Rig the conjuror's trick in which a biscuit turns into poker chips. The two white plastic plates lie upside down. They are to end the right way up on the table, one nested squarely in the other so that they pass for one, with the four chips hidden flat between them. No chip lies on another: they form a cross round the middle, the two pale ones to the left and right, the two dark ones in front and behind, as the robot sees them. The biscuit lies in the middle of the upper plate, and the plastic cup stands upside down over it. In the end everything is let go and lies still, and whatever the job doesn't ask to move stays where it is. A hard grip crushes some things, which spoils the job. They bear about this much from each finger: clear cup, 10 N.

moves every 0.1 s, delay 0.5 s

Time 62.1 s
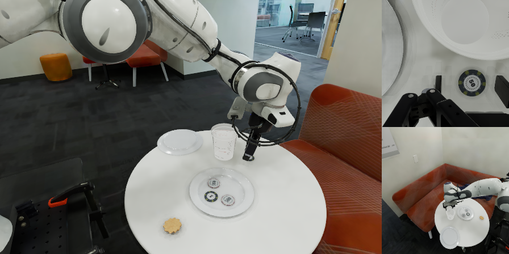C531 R544623405477597508536501593071e461508349

R503513504
R503510503
R504506503
R504502502
R503499500
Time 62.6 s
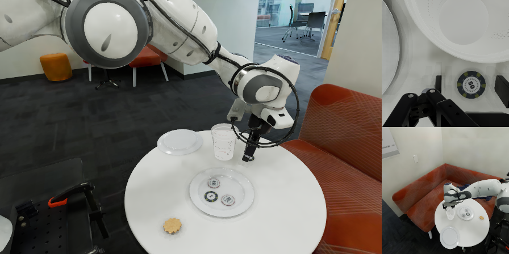C531 R544624405477597508537501593071e461510349

R502498499
R500498498
R499499498
R498499499
R498499499
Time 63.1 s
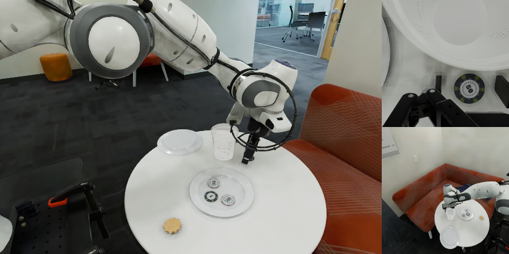C531 R545627407478597509538500593071e461514350

R498499499
R498499499
R498499499
R498499499
R498499499
R498499499
R499498499
R499498499
R499498499
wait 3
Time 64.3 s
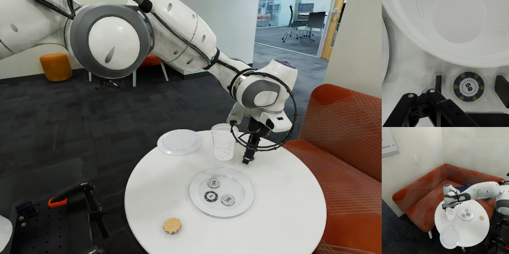C531 R545627406479597508538500593071e461514350

hold
hold
hold
R501500501501499500460
R501500501501499500460
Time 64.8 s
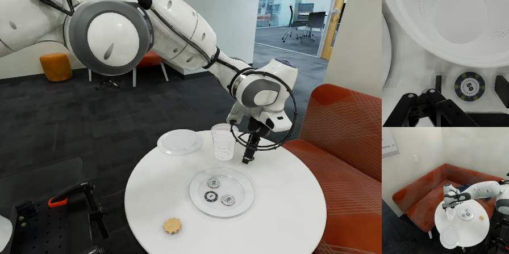C531 R545626406479597508538500592071e461513350

R501500501500499500460
R501500501500499500462
R501500500500499500471
R500502500500499500480
R504491496500499500482
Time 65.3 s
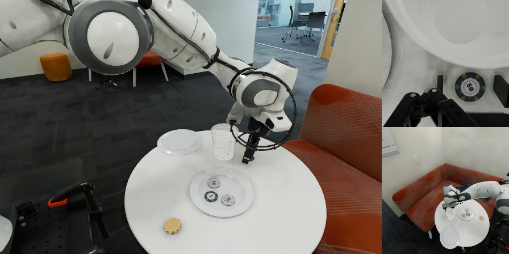C531 R544626406479597508538500592058e461512350

R508479493500499500482
R508472480500494500482
R506468468500489501490
R495473447499479502490
R484479431498470503490
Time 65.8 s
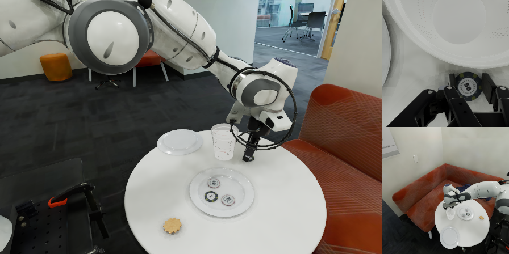C531 R545626406479597509538500593039e461511349

R468486427498463503490
R457490431498458502490
R445493443499456501490
R436495453499455500490
R438498464500461500490
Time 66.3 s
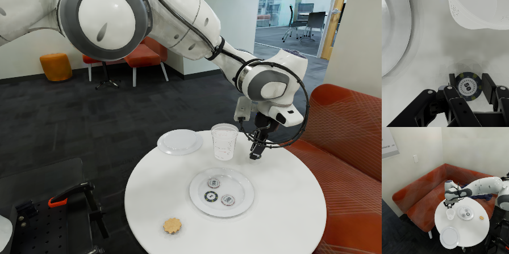C531 R548618396479598506521498598039e462503347

R444501470500468500490
R458505478500479500490
R470509484500487499490
R482512491500492499490
R491514495500495498490
